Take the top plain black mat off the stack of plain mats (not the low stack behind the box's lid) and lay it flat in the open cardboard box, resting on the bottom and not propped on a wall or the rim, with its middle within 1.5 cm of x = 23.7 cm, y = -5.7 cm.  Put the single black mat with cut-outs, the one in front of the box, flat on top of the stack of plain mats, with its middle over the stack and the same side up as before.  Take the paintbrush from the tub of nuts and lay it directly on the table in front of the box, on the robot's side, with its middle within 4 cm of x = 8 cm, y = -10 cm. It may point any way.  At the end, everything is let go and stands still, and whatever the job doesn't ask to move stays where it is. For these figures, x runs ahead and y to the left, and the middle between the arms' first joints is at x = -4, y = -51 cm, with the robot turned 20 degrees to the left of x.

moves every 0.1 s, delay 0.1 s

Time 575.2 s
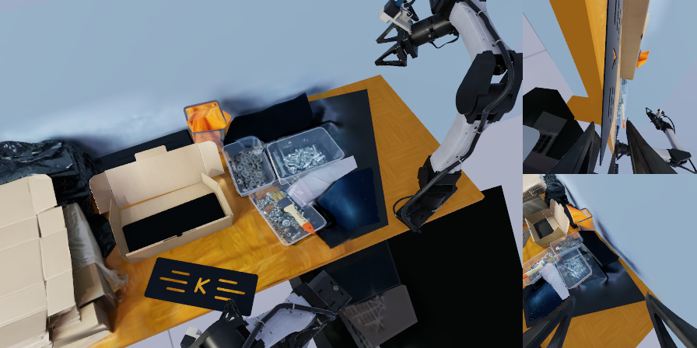C556 R581680473424562517524502597091 L484749326493520598498402520039

L500499500500500500461
L500497500500500500486
L501498499
L501492499
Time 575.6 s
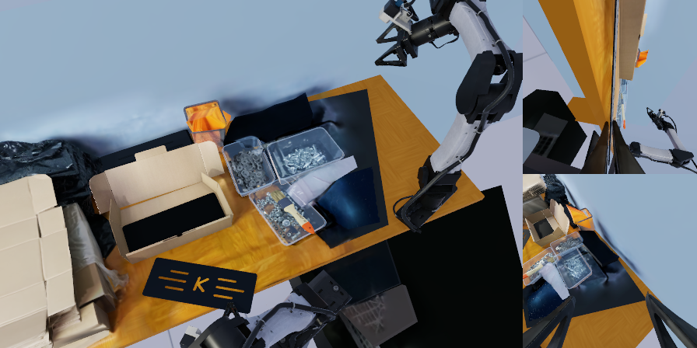C556 R581680473424562517524502597091 L484748326493520598500402520003

L502486499
L502476499499500497497
L501469499498500497498
L501460501498500497498
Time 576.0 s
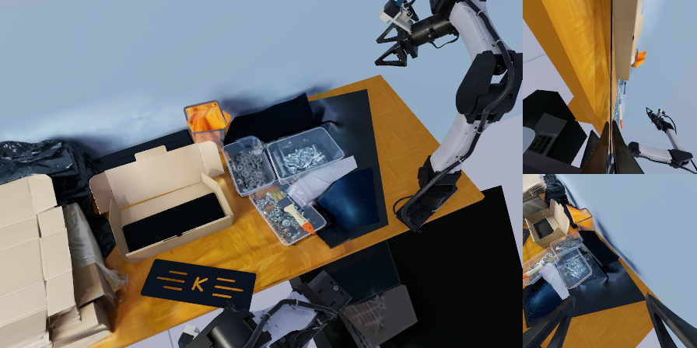C556 R581680473424562517524502597091 L484744326492521597501402521002

L501455503497500497498
L500455510497500497498
L498455516496499497498
L495458525496496497498
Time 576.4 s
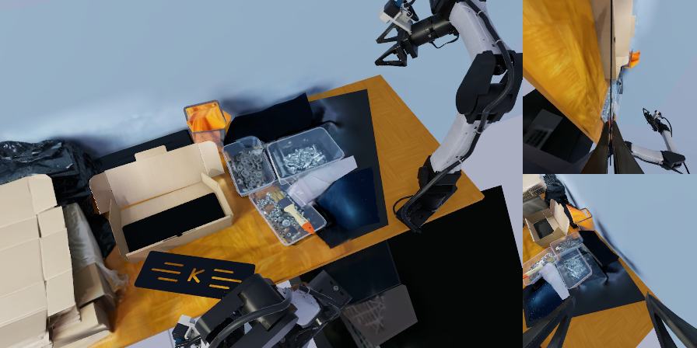C556 R581680473424562517524502597091 L483728327493527596500404527002

L491460530497493497498
L490464533499492495498
L489466533501490494498
L489470530502490493498
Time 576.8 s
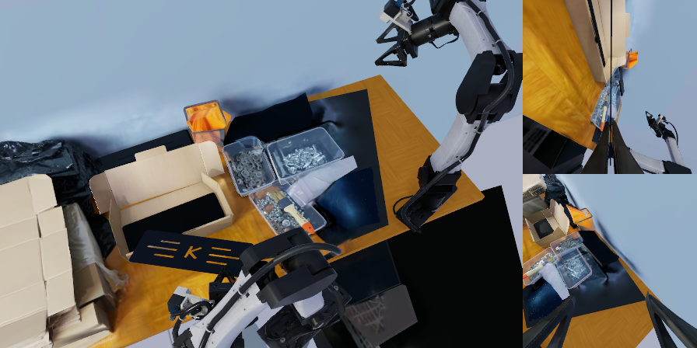C556 R581680473424562517524502597091 L482716337491535593503407536002

L490471528504490492498
L491475525505490490498
L494477523506491489498
L498479522506492488498
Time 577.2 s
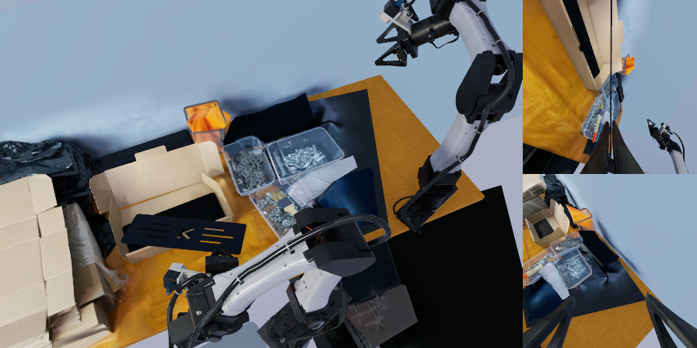C556 R581680473424562517524502597091 L479708345485539591504408540002

L501483522506492488498
L505486523505493489498
L509489523505493487498
L513494523505494486498
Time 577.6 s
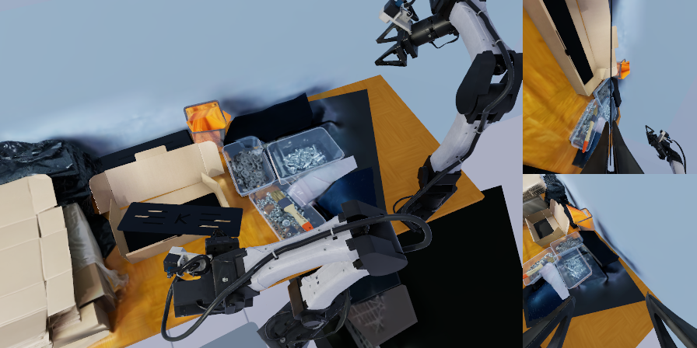C556 R581680473424562517524502597091 L479703353480538590504408540002

L515499522503494486498
L517503523501493486498
L516504523500492487498
L516505525499491487498
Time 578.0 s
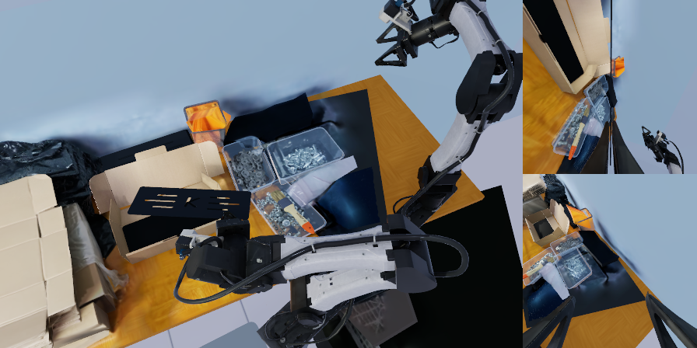C556 R581680473424562517524502597091 L485700362480536591503407537002

L514507525498489487498
L513507526498487487498
L509507526497485489498
L506506526497484490498
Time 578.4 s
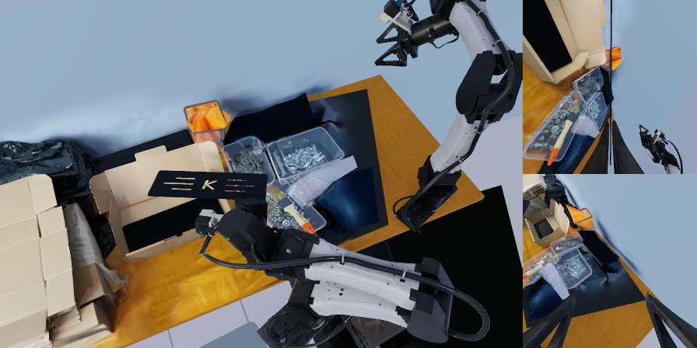C556 R581680473424562517524502597091 L494699373482536592500407536002

L503506525497482492498
L501506526497481494498
L500505527496480496498
L491505516496481498498
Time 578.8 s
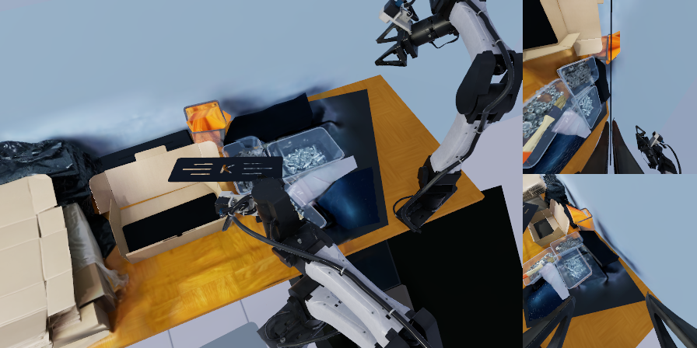C556 R581680473424562517524502597091 L504698385482536591495407536002

L491505517496481499498
L495498523498483501498
L499495523499486502498
L499492525499485502498
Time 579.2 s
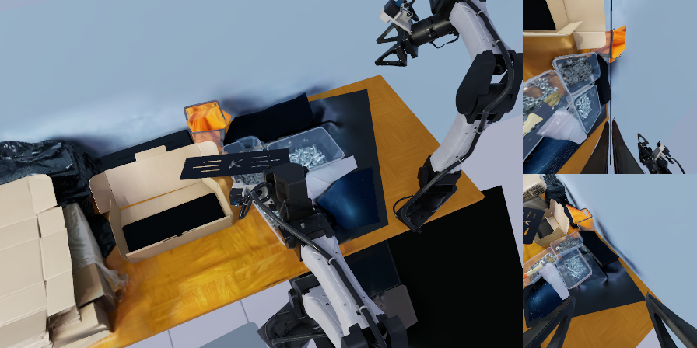C556 R581680473424562517524502597091 L508701392477540589490409539002

L501487529501485503498
L504483532502485504498
L506486531502485504498
L507487532502485504498
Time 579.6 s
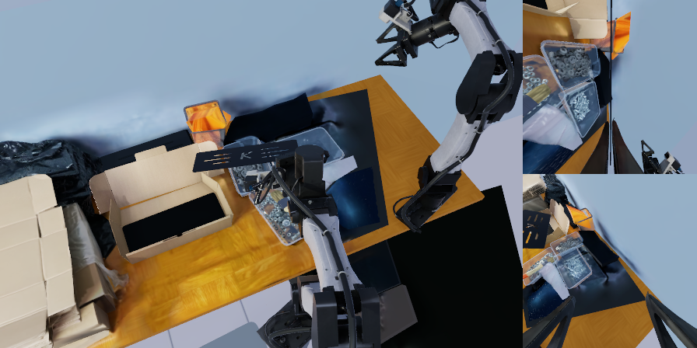C556 R581680473424562517524502597091 L516703402472544585487410542002

L508487534503485504498
L509488535503486504498
L511489535503486504498
L512489536503487504498
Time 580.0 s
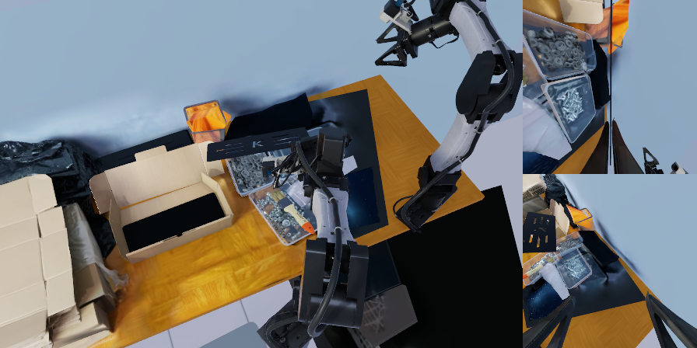C556 R581680473424562517524502597091 L523703412467544583487410542002

L504488525503488503498
L504489526503489503498
L508490529503489504498
L516494536502490504498
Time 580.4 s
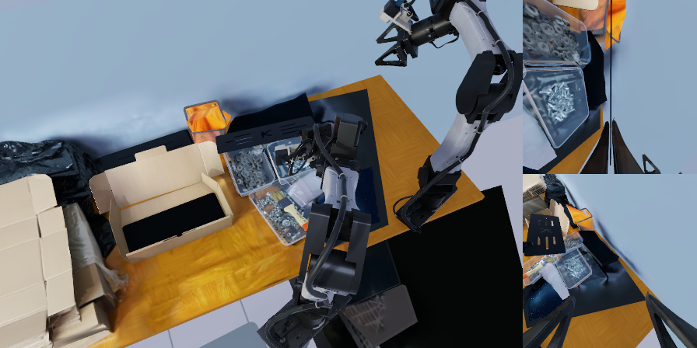C556 R581680473424562517524502597091 L530702422461543581485410540002

L509496525501491504498
L507496524501490504498
L509495529501490504498
L515497535501490504498
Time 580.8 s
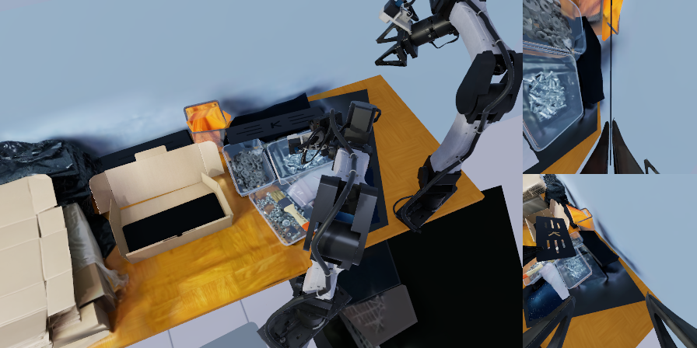C556 R581680473424562517524502597091 L536703431457543580484410539002

L513502537501490504498
L510505539501490504498
L504505532501490504498
L498509532501491504498
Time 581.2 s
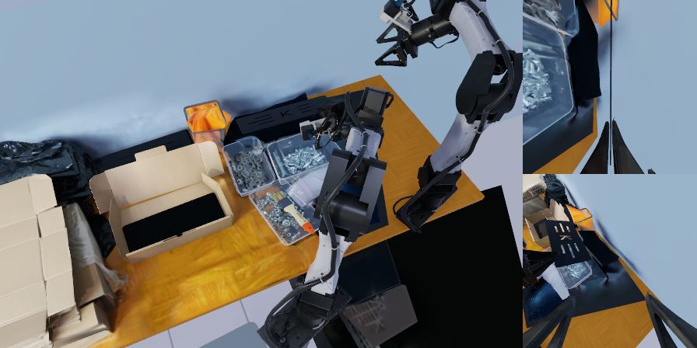C556 R581680473424562517524502597091 L543705443453543577482410539002

L493512535501491504498
L491511529500492505498
L486515529499492505498
L478516532499492504498
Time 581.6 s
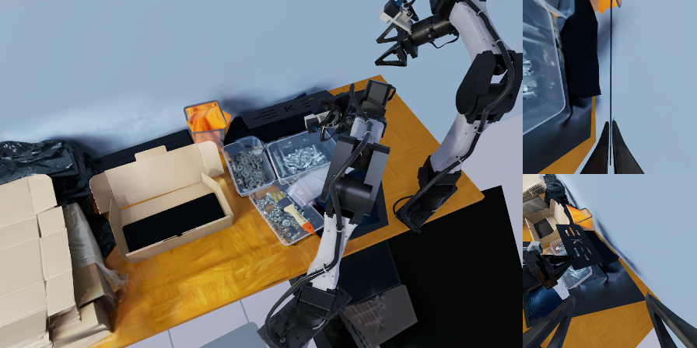C556 R581680473424562517524502597091 L546709452451543576481410539002

L476514529500492504498
L476518528499492504498
L481517528499494504498
L482515528499494504498
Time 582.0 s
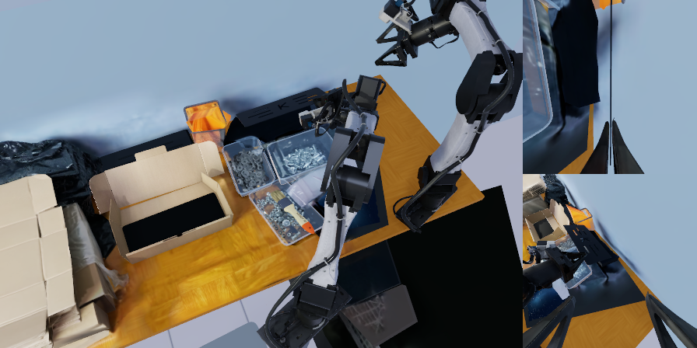C556 R581680473424562517524502597091 L542714459447543574480410538002

L483512520499495504498
L484511517498496504498
L485511516498496504498
L486511516498496504498
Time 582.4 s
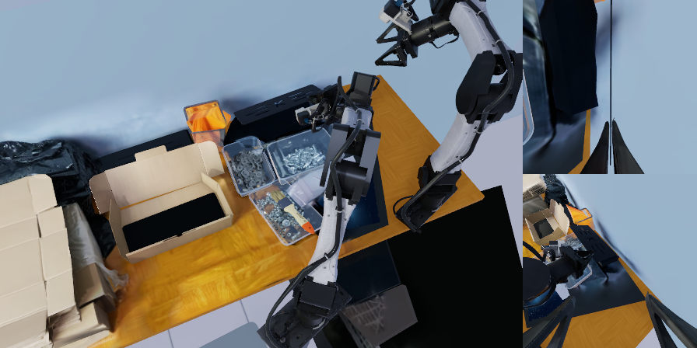C556 R581680473424562517524502597091 L540717466445542572478409536002

L486513513497497505498
L487513511497497505498
L488511508497497505498
L488509509497497504498
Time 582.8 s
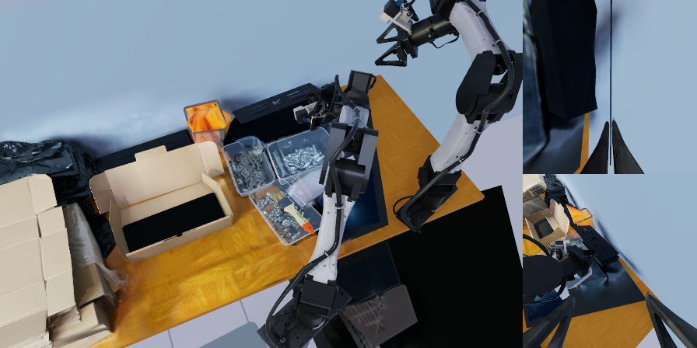C556 R581680473424562517524502597091 L539719469444542572478409536002

L487509510497497504498
L486510511497497504498
L487511508497497504498
L488511505497498504498
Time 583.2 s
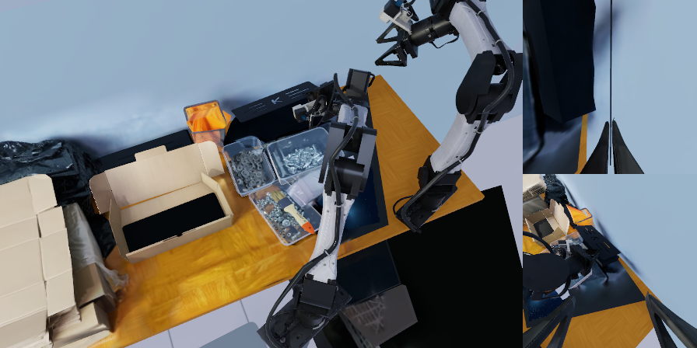C556 R581680473424562517524502597091 L538719471444542572478409536002

L490509504497498504498
L490508504497498505498
L489508504497497505498
L489508503497497505498
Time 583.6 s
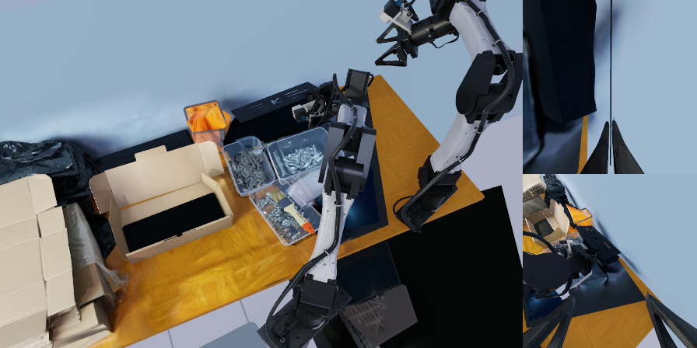C556 R581680473424562517524502597091 L538720472444542571478409536002

L490507502497497504498
L492502500498498503498
L495498500
L498497500
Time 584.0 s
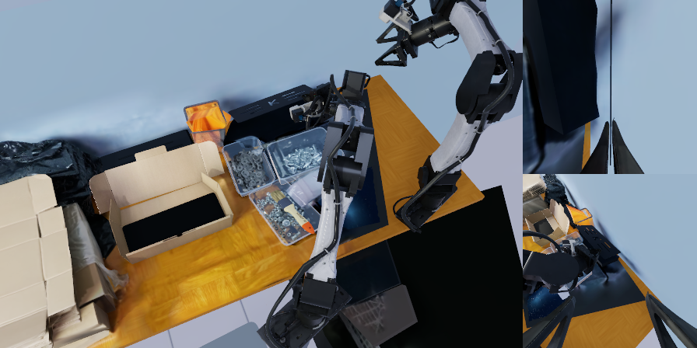C556 R581680473424562517524502597091 L535723473442543570480410538002

L500498500
hold
hold
hold
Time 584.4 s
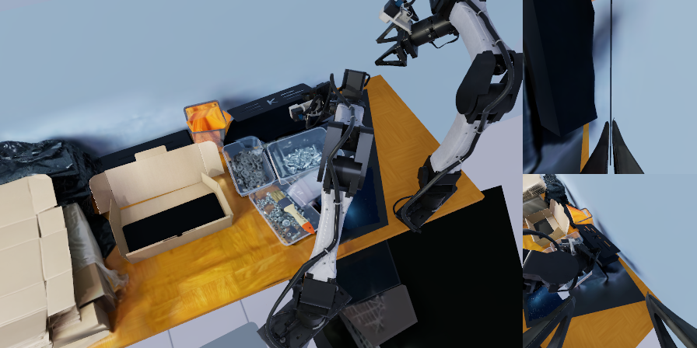C556 R581680473424562517524502597091 L535722473441542569481409538002

hold
L501504500
L501507500
L501515499
L501520499500501499498
L501520498
L500524495497501499498
L500525495497502499498
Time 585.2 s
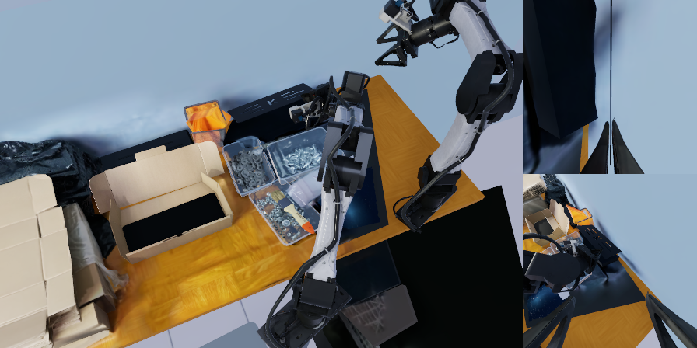C556 R581680473424562517524502597091 L535724474441541570480409536002

L500524495497502499498
L500524495497502499498
L500523496497502499498
L500523496496502499498
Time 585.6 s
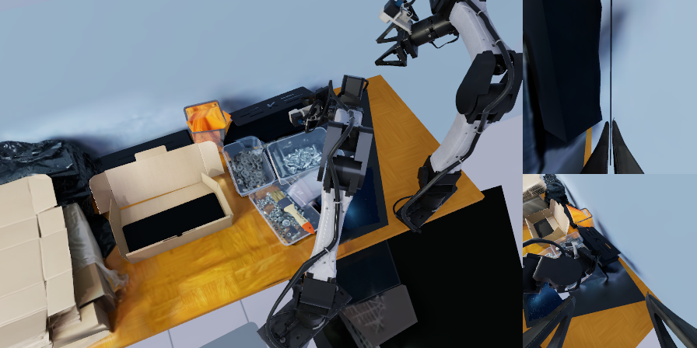C556 R581680473424562517524502597091 L535726473441540570480409536002

L500523496496502498498
L500520496497502498498
L500517496497502498498
L501516496498502498498
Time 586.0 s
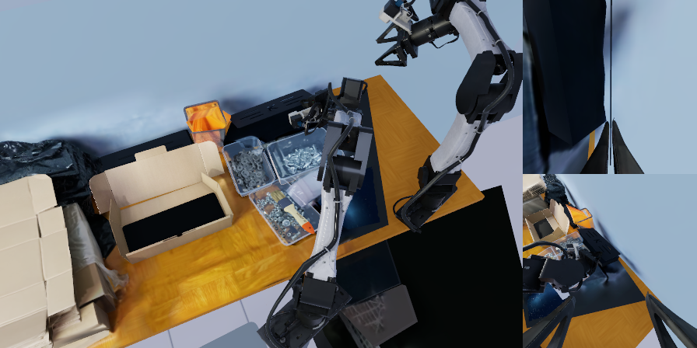C556 R581680473424562517524502597091 L535729473441541570480409537002

L501515496498502499498
L501515496497502499498
L500515496497502499498
L500512497498502499498
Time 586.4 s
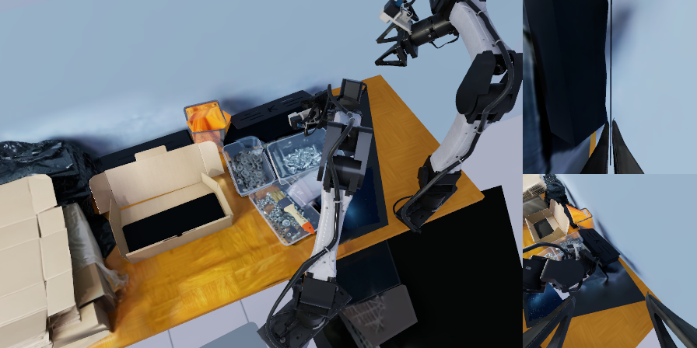C556 R581680473424562517524502597091 L535730473442542570480409537002

L500508498
L501507498
L500505498
L500504499
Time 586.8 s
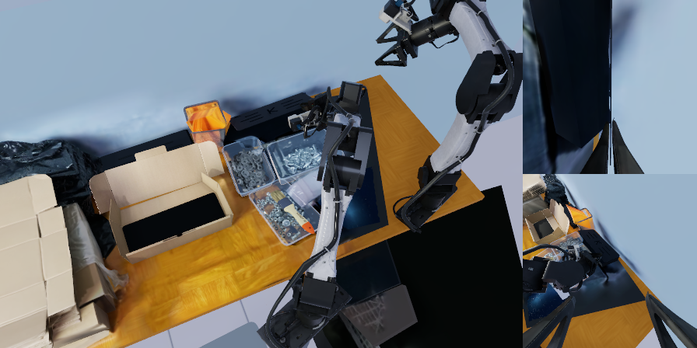C556 R581680473424562517524502597091 L535732473442542570480410538002

L500503499
L500503499
L500503499
L500503499
L500503499
L500503499
L500502499
L500503499496501499517
L500505499494502498516
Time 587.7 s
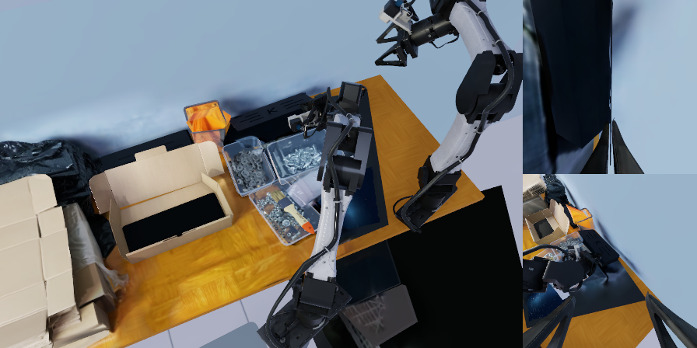C556 R581680473424562517524502597091 L535733472443543570480410539004

L503500500493504497511
L506489502495504497500
L511482498497506497500
L514479494499506498500
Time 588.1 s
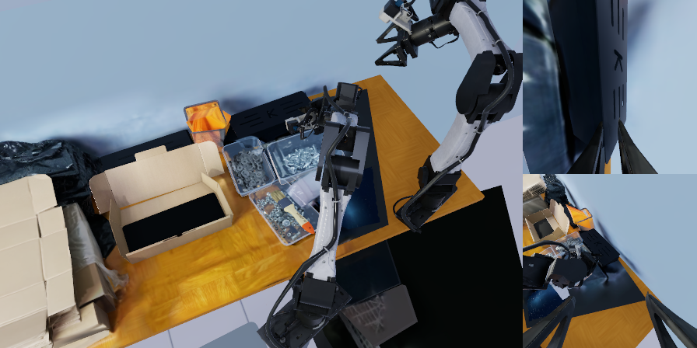C556 R581680473424562517524502597091 L534737470447552567479416550017

L514479494500506499500
L516475492501506500500
L518471490502507500500
L517467493503506501500
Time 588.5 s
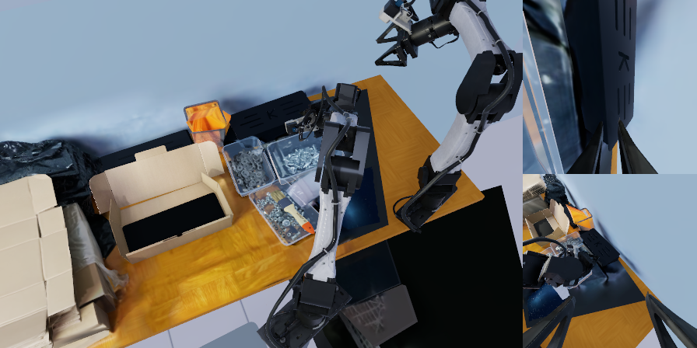C556 R581680473424562517524502597091 L536739466452559565479420557017

L518457499507505501500
L515457504508504502500
L512462505508502502500
L509464507508501502500
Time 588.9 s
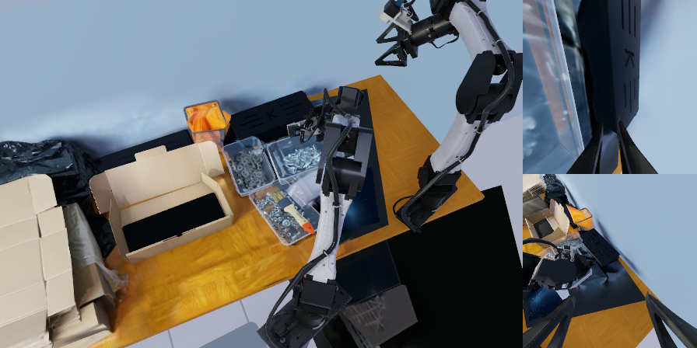C556 R581680473424562517524502597091 L538738463456561566481422560017

L508463507508501502500
L508463507508501502500
L508463507508501502500
L507466507508500502500
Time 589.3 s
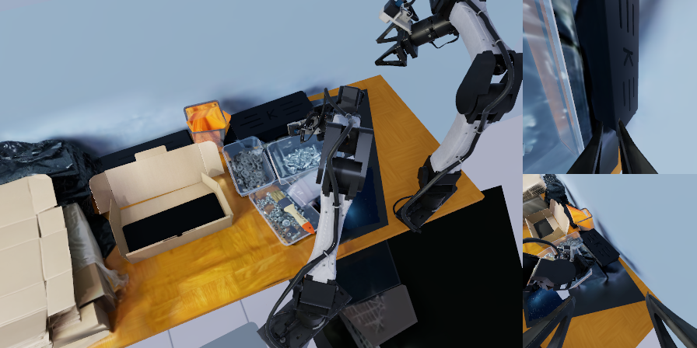C556 R581680473424562517524502597091 L539736463456560567482421559017

L503476506506499502500
L499486505504498501500
L498491505503498501500
L499493505
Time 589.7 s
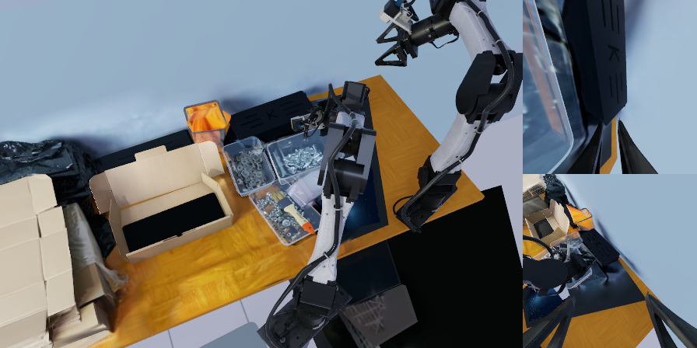C556 R581680473424562517524502597091 L540731463456557569484419556017

L499496503
hold
hold
hold
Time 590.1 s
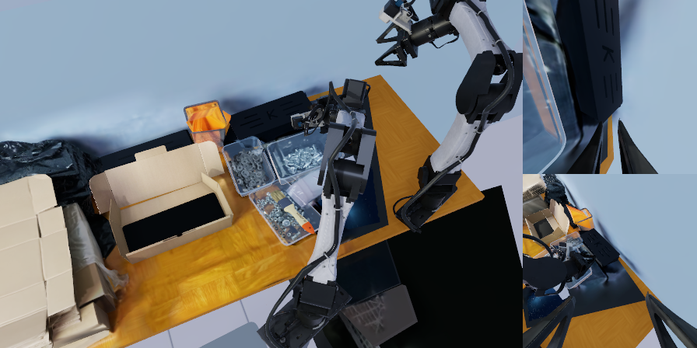C556 R581680473424562517524502597091 L540728464455555570483418554017

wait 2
L500502500
L500502500
L501502500
L500502500
L500502500
L500502500
L500502500
L500502500
L502495498500500499524
L503487496500500499524
L505471491499501500512
L508455486
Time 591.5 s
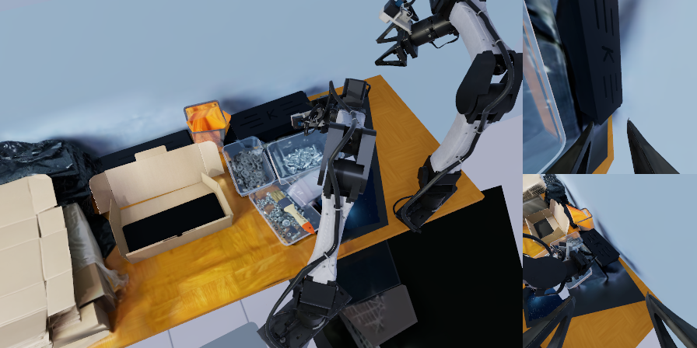C556 R581680473424562517524502597091 L540728464455556569484419556041

L505449484498504501500
L501453483496506503500
L493475480490509505500
L488494477484512507500
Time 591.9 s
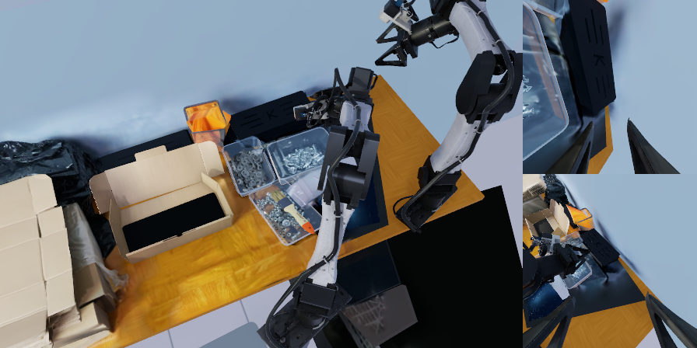C556 R581680473424562517524502597091 L541717459455558568486421559041

L487505474480515508500
L482511470478516508500
L482514466477517508500
L484515464476518507500
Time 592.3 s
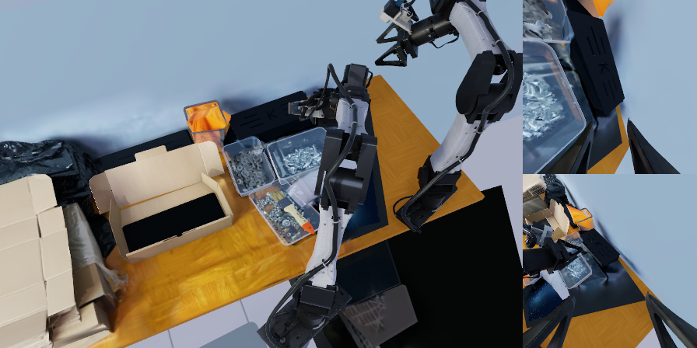C556 R581680473424562517524502597091 L537715452458566562501432573041

L486515462476519506500
L486515461477520505500
L487515459477520504500
L488515457477520504500
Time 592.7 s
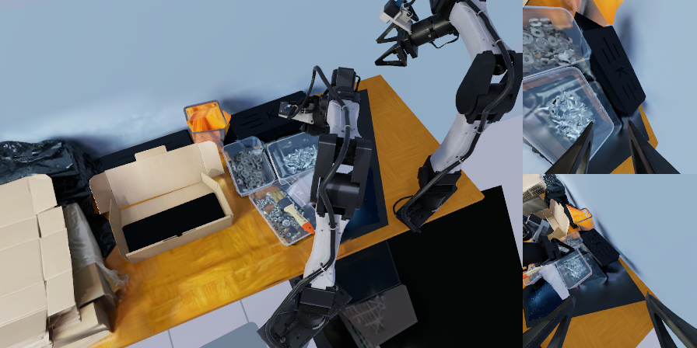C556 R581680473424562517524502597091 L531717442463577553518450585041

L490514456477521502500
L491514455477521501500
L492514454478522500500
L494514453478522499500
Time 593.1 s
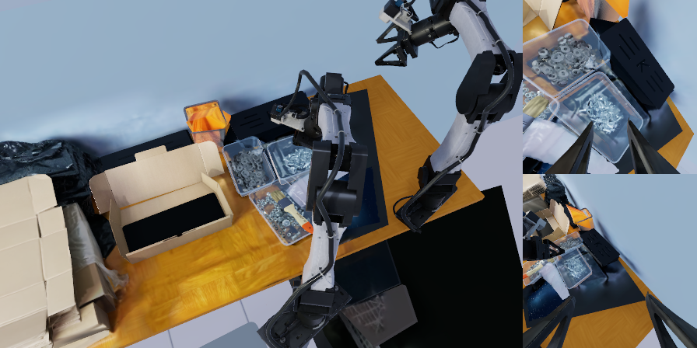C556 R581680473424562517524502597091 L527719430469586541535471589041

L496513450478523498500
L497512450479523496500
L498511448480523495500
L500511448481523494500
